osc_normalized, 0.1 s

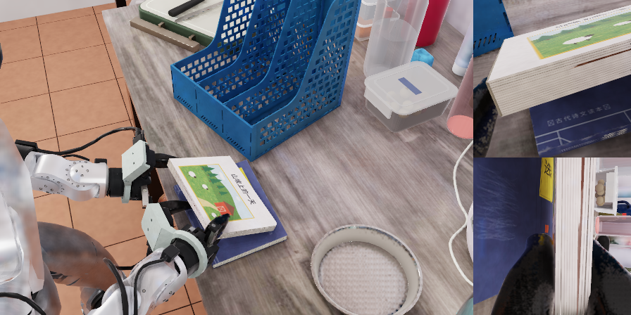R 292 -88 61, 84 42 -34, 38 -2 92, 14. L 286 36 41, 91 -32 -26, -36 -92 -15, 78. Camera 68 -498 706, 36 59 -72, 86 -52 0

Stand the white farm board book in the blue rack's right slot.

[0.033, 0.026, 0.006, -0.026, -0.064, 0.103, 1.00, -0.042, 0.027, 0.012, -0.034, 0.010, -0.039, -1.00]
